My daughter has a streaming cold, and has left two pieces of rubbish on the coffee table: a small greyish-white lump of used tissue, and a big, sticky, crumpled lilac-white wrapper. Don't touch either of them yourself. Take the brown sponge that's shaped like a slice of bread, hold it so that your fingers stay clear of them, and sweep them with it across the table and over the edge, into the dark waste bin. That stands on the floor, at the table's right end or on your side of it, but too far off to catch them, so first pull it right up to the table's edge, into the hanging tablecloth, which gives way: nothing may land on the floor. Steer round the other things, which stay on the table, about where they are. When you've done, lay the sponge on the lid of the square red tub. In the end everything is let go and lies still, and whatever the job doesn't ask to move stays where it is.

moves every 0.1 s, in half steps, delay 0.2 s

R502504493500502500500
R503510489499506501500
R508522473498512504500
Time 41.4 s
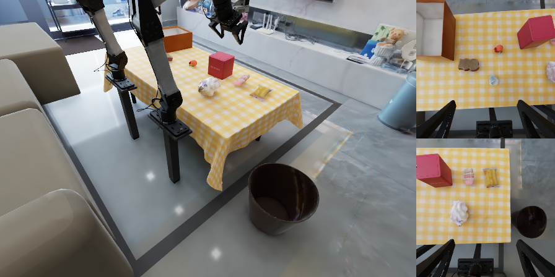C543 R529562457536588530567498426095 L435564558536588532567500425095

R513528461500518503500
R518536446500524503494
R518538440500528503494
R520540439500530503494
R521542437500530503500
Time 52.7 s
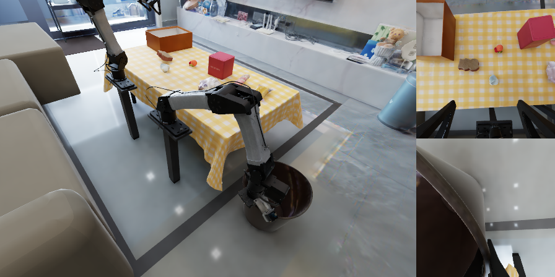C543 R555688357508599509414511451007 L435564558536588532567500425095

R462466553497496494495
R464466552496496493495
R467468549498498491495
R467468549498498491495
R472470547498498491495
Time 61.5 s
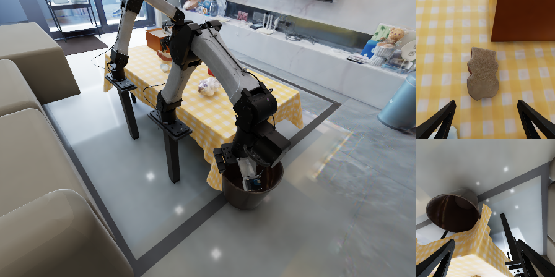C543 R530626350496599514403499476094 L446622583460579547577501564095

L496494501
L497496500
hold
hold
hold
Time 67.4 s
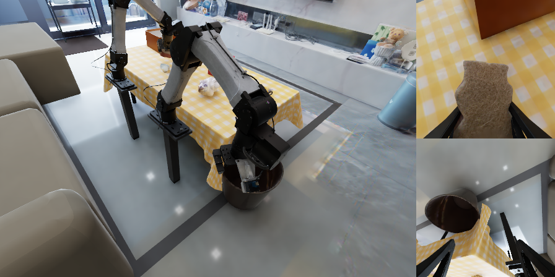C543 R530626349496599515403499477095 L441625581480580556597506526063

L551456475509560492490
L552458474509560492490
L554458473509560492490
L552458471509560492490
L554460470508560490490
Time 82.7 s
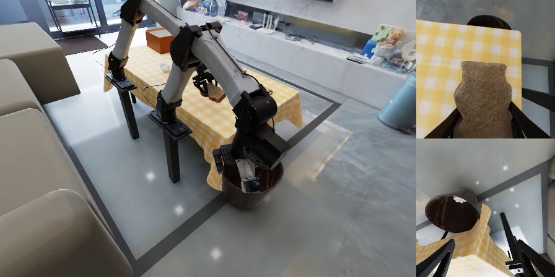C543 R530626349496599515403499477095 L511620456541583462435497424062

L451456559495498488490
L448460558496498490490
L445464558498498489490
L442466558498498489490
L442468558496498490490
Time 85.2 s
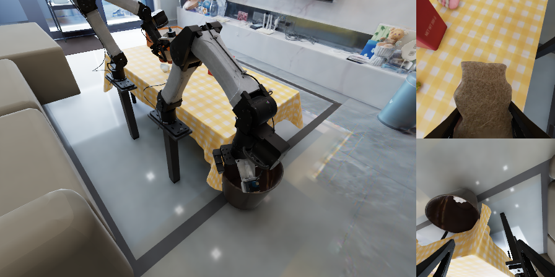C543 R530626349496599515403499477095 L453612525555580475459499409062

L437496535496508496490
L439494537495508494490
L440494535495508494490
L440496535495508494490
L443498533495508494490
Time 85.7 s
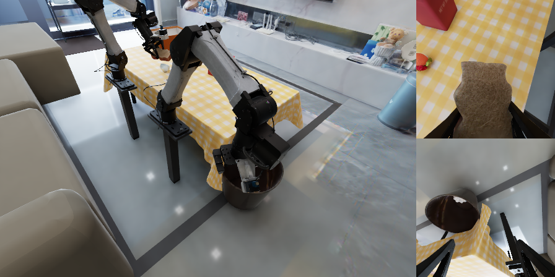C543 R530626349496599515403499477095 L440613538555580477463499407062

L445498534496508493490
L445500534496506493490
L445502534496506493490
L464498514495506494490
L470502509493506495490
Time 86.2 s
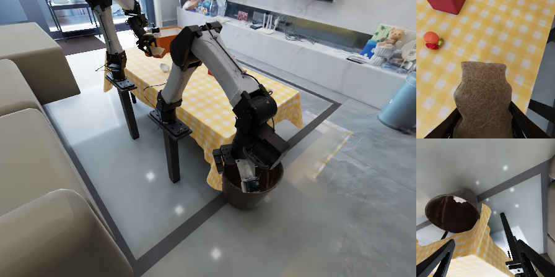C543 R530626349496599515403499477095 L427616551557580479465500406062

L473504506493506495490
L471508510492504497490
L477504502492502497490
L482504495493504498490
L485502492493504498490
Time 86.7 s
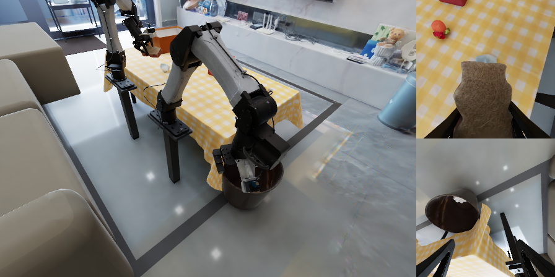C543 R530626349496599515403499477095 L422618558558579479465501406062

L483504494492502500490
L485504492490502498490
L488504492490502498490
L491500490493502498490
L492500488493502498490
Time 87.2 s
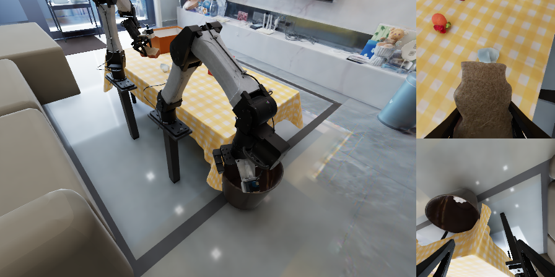C543 R530626349496599515403499477095 L419620560558579479465501406062

L492502488493502498490
L492504488493502498490
L495502488493502498490
L496496487493502498490
L499494487493502498490
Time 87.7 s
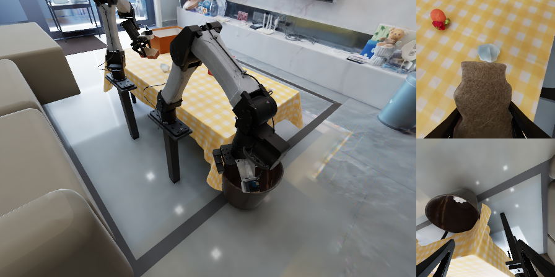C543 R530626349496599515403499477095 L418622561558579478464501407062

L498494486493500498490
L499494484493500498490
L499494484493500498490
L499494484493500498490
L502496487493500498490
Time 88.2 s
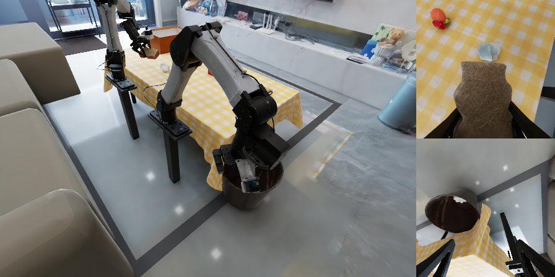C543 R530626349496599515403499477095 L417622561558578478464501407062

L500496492
L502498496
hold
hold
hold
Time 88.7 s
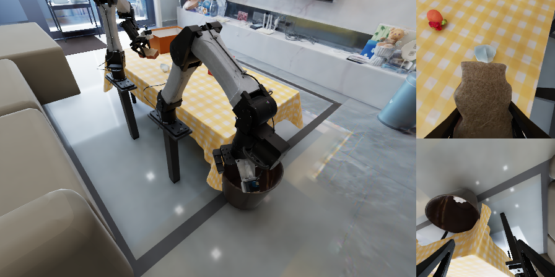C543 R530626349496599515403499477095 L417621559558578475464498407062

L504508502
L504516502
L507534499
L511552498
L524564494501502499490
L534564496
L557548497507508499490
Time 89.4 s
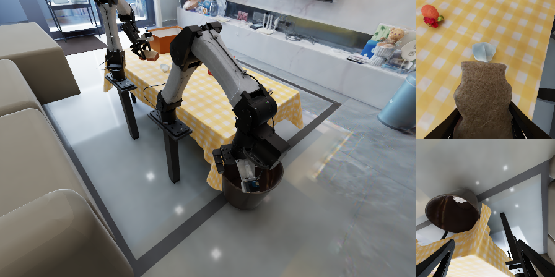C543 R530626349496599515403499477095 L417627558558577474463496407062

L570534496507514499490
L582520498506522497490
L587512494503528497490
L588506493503532497490
L590500491506532497490
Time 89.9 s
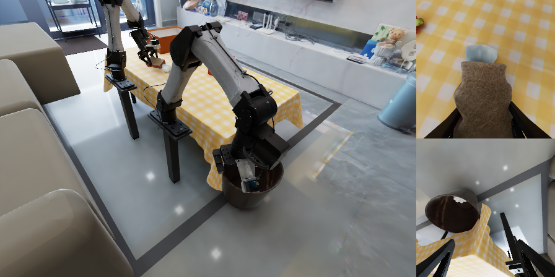C543 R530626349496599515403499477095 L430634554553577466450496413062

L586500481503530497490
L585500471501528499490
L581502464500524500490
L578500458500522500490
L574500454499518499490
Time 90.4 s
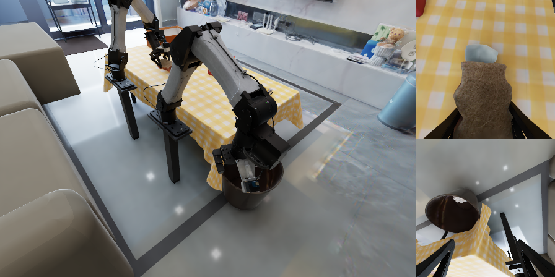C543 R530626349496599515403499477095 L447634549544578455430498428062

L574502454500514497490
L574502451500512497490
L576502450500510497490
L576500447502508496490
L575500445502506496490
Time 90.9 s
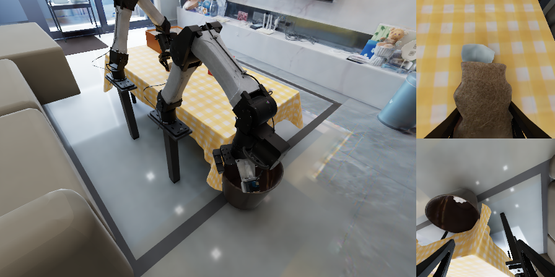C543 R530626349496599515403499477095 L459634537536578448420496439062

L573500444502504496490
L572500442502502496490
L571498441502500496490
L572498440502500496490
L571498438500498494490
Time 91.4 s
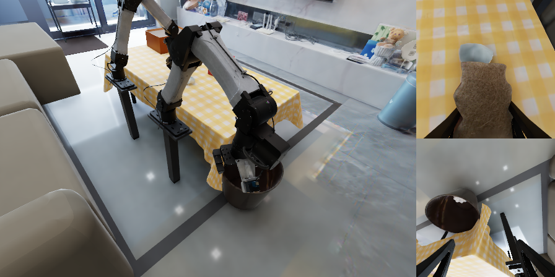C543 R530626349496599515403499477095 L471635524531578446416496446062

L572496437502498493490
L572496437502496493490
L574496435502496493490
L558496460502494493490
L555498466502492493490
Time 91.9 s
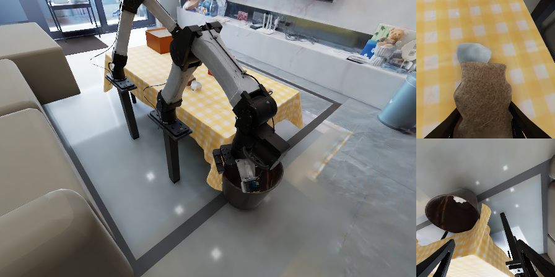C543 R530626349496599515403499477095 L480635509528578445414495449062

L552498468502492493490
L553498466503494492490
L545498472505496493490
L542498481505496493490
L540500488506494492490
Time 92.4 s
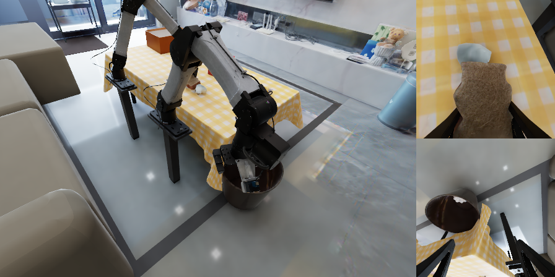C543 R530626349496599515403499477095 L486635500528578444414494449062

L539500486506496492490
L536500486506496492490
L535500487506498492490
L533500494506496492490
L534498493506496492490
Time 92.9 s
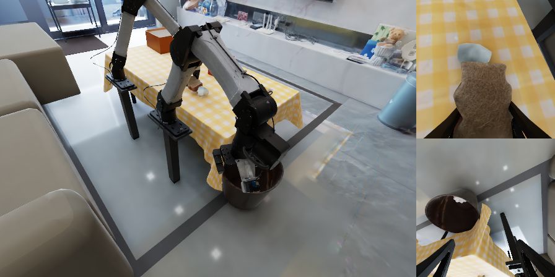C543 R530626349496599515403499477095 L488635497528578444415493448062

L534498493506496492490
L534498493506498492490
L531498496506498492490
L528500501506498492490
L525500501506498492490
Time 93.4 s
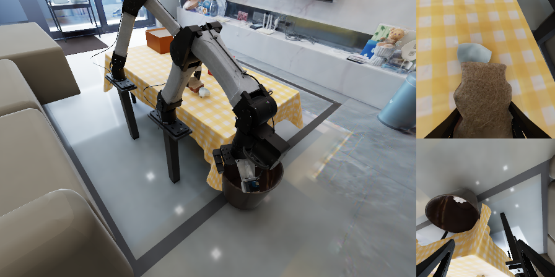C543 R530626349496599515403499477095 L490635495528578444415493448062

L524500503506498492490
L524498503505498490490
L525498504505498490490
L521498502506498492490
L515498502503498494490
L510498502
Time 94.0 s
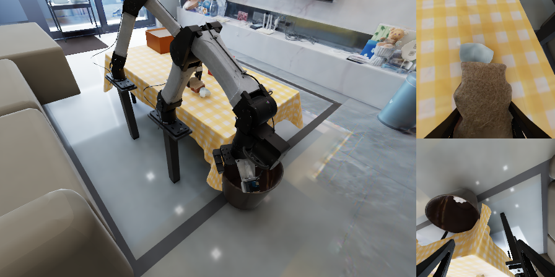C543 R530626349496599515403499477095 L492635495530578445415496447062

L504498502
hold
hold
hold
hold
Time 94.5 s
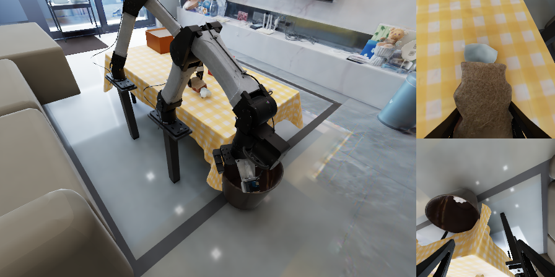C543 R530626349496599515403499477095 L493635495532578446415498447062

L500502494
L505502487
L514502471
L523502457
L535500444
L541500438
L547500436501496499490
L547500436501494499490
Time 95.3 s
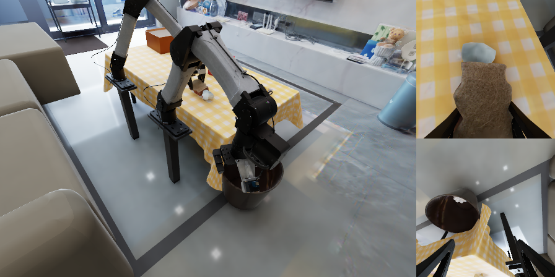C543 R530626349496599515403499477095 L497635486530578446414497448062

L548498437501492499490
L548498437501490499490
L548498437500490500490
L550498436500490500490
L550498436500490500490
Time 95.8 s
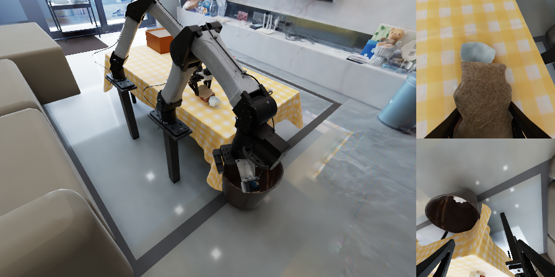C543 R530626349496599515403499477095 L506636472531579447415498447062

L548498437501490499490
L548500437501488499490
L550500439501488499490
L551500437500488497490
L551500437500488497490
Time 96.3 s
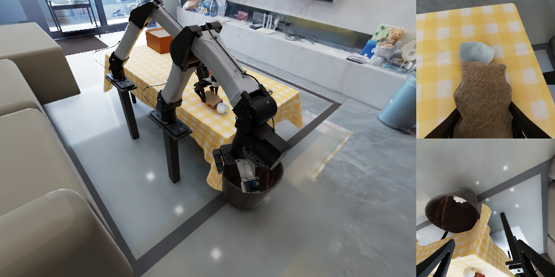C543 R530626349496599515403499477095 L514636458533579448417498444062

L548500437500486500490
L548500437500486500490
L547500438501484501490
L542504440503482503490
L541506441503480503490
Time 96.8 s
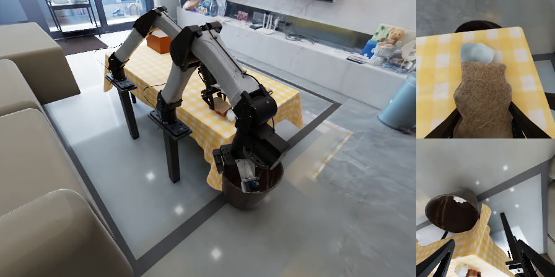C543 R530626349496599515403499477095 L525635444537578450420499440062

L541508441503480503490
L542508445503482503490
L545508451503482503490
L537506466504486504490
L527506476503490506490
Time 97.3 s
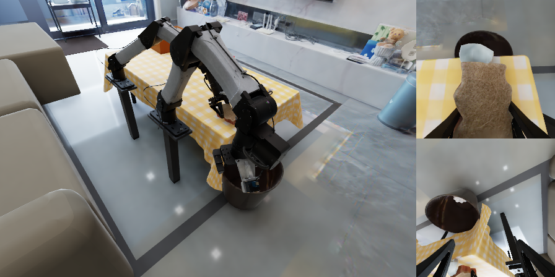C543 R530626349496599515403499477095 L534635430542577453425500433062

L509492495504494507490
L497478506504496507490
L487460515505496506490
L485446516
L488444516
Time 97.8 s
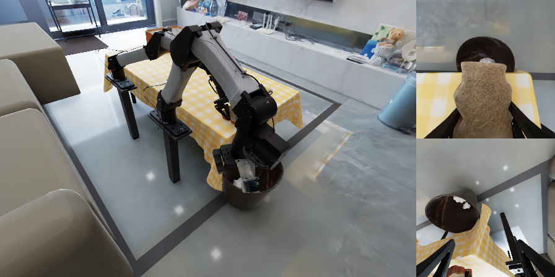C543 R530626349496599515403499477095 L538632427542579454428498431062

L494430514
L500424508499498493490
L507420505498498489490
L510422502496498487490
L513426502496498487490
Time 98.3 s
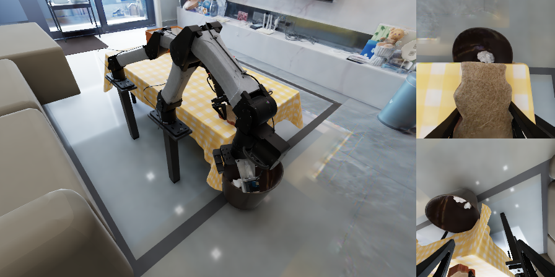C543 R530626349496599515403499477095 L534634428537583457428496431062

L513430502496498487490
L511432501496500487490
L510440499496500487490
L507458499498500491490
L506484500
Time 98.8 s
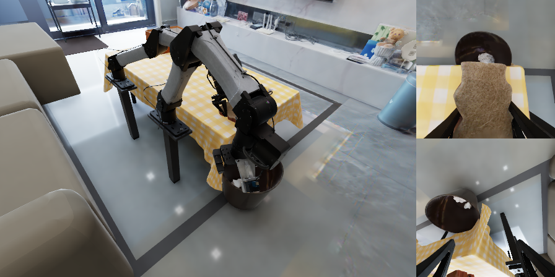C543 R530626349496599515403499477095 L535626428540581456428497431062

L503510500
L501522501
L499524501
L499524501
L499522501
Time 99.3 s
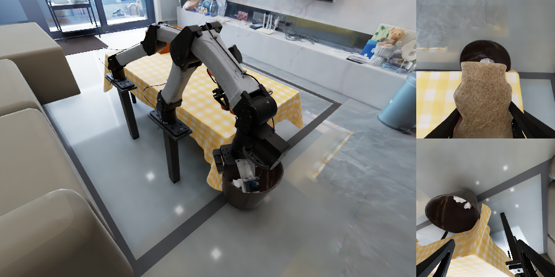C543 R530626349496599515403499477095 L536621428543579455428499430062

L499522501
L499522501
L499522501
L499518501
L500510500
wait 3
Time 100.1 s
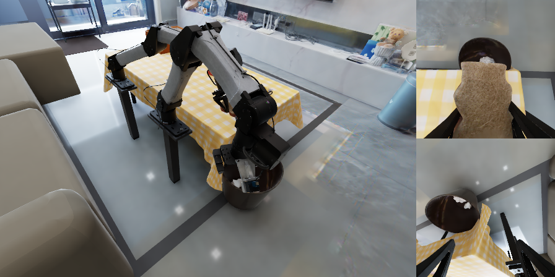C543 R530626349496599515403499477095 L536624428541580456428498430062

hold
hold
hold
hold
hold
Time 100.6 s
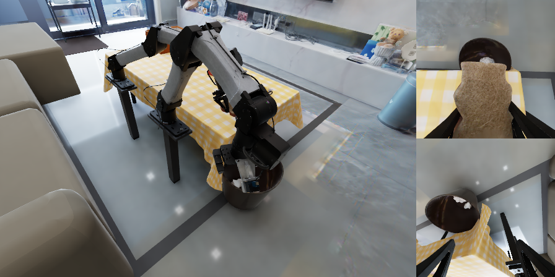C543 R530626349496599515403499477095 L536624428541579456428498430062

L500498508500498500490
L498496515500496500490
L497492535500490500490
L499476555500484497490
L505440574498478491490
L517404582494472481490
L520394584492470480490
L517404584492470480490
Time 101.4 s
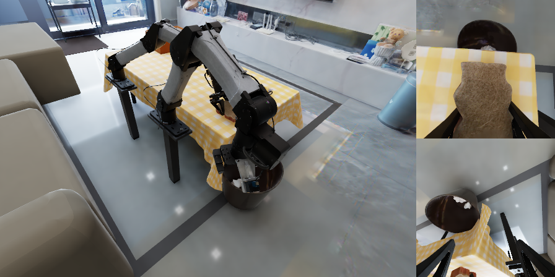C543 R530626349496599515403499477095 L532631439538584462434496425062

L513420583494470484490
L506436584495470488490
L505438585496470490490
L502434588498470489490
L502430588498470489490
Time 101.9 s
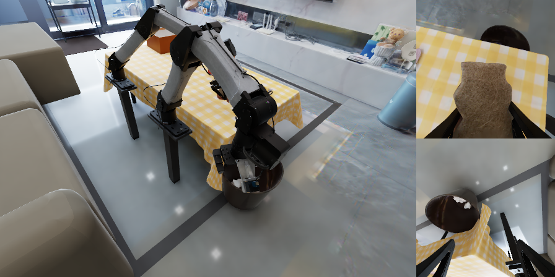C543 R530626349496599515403499477095 L533623456547583470449498414062

L500430589496470487490
L500432589496470487490
L497438589498470489490
L497438589499470490490
L497440589499470490490
